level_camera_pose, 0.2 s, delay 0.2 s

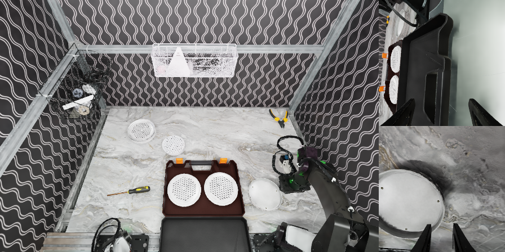R 402 798 322, -2 99 15, 100 1 9, 30. L 69 795 -69, 46 64 61, 6 67 -74, 73. Camera 879, 0 77 64, 100 0 0
R600700330498599515600501509030 L517699233546564561506567426073

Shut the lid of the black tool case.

L517699235546559566499575434073
